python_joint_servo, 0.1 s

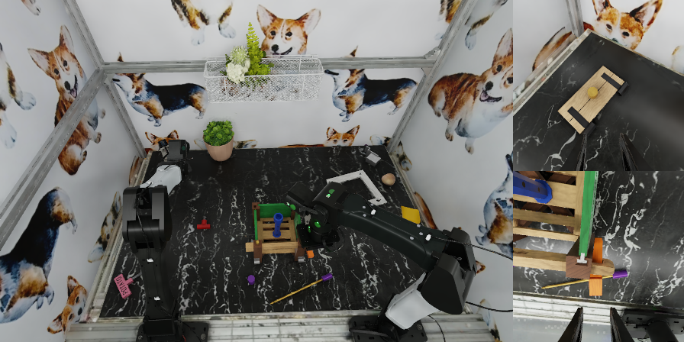R joints 46 90 80 -78 1 39, 195 -104 159, 3 0 -100, 13 -99 0, 26. L joints 2 124 93 -15 -22 -23, 565 380 99, 62 40 -67, 54 -84 1, 32. Camera -130 61 891, 64 -1 -76, -3 -100 -1
right.servo_j([0.808, 1.573, 1.398, -1.365, 0.018, 0.680])
right.gripper.move(0.026)
left.servo_j([0.036, 2.167, 1.617, -0.269, -0.386, -0.404])
left.gripper.move(0.032)

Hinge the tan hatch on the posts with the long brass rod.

right.gripper.move(0.025)
left.servo_j([0.062, 2.256, 1.708, -0.303, -0.398, -0.416])
